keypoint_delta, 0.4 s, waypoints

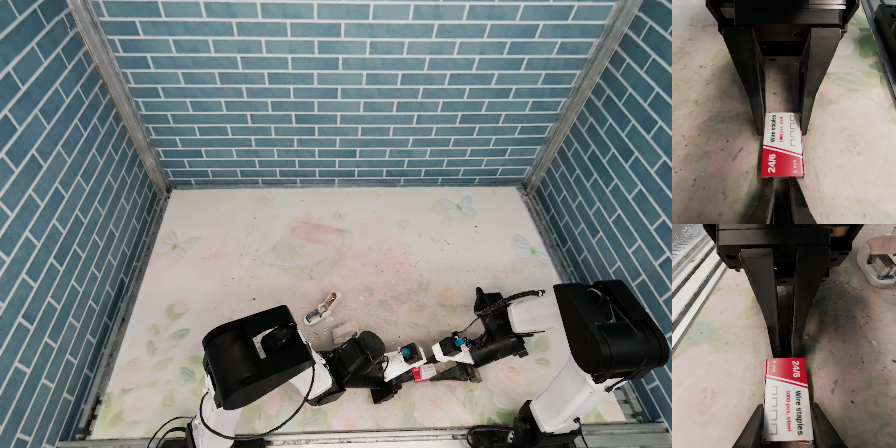R 229 867 308, -83 53 -18, -20 1 98, 31. L 172 867 297, 83 54 16, 20 -1 -98, 11. Camera 880, 1 77 64, 100 -2 0

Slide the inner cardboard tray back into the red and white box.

R500500500499500504501500496 L489500498501499504503498495
